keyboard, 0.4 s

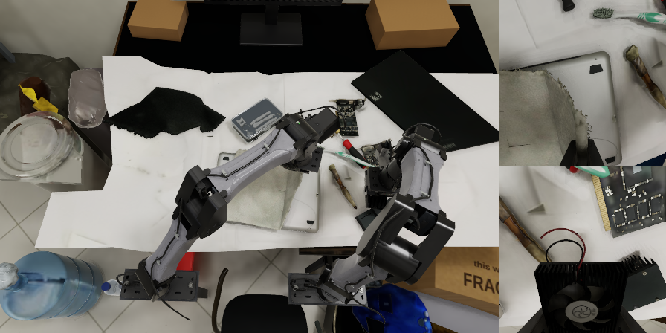R 353 810 288, -1 100 -1, 99 1 -11, 56. L 143 780 356, 19 97 14, 95 -15 -29, 9. Camera 899, -1 91 41, 100 1 0

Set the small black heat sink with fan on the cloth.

R> x16 L> d29 f33 l1 x9
